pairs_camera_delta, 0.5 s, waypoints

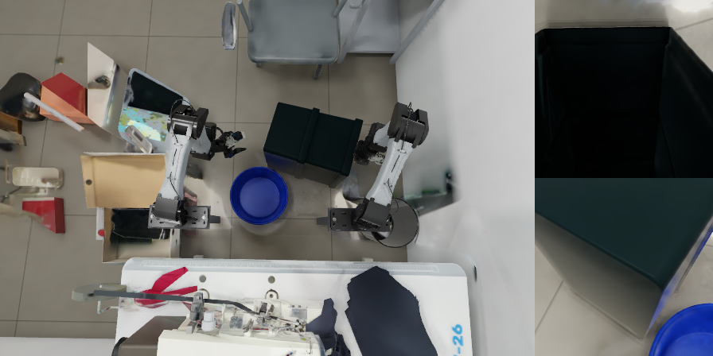R -117 -157 1280, 79 -15 60, 30 94 -16, 56. L 420 -100 1314, -3 13 99, -31 94 -14, 0. Camera 1705, 0 -16 -99

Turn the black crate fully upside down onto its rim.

R: position x=+0 y=+0 z=+0 rotation rx=+0.0 ry=+0.1 rz=+0.1 grip=+1 | L: position x=-10 y=+16 z=+5 rotation rx=-1.7 ry=-1.9 rz=+0.1
